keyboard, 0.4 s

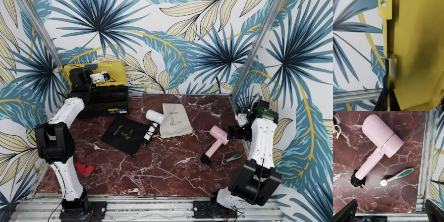R 362 693 388, 0 98 20, 100 0 -1, 91. L -415 577 741, -14 11 98, 1 99 -11, 5. Camera 886, 2 78 62, 100 -2 0

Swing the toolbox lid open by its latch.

L> f12 x5
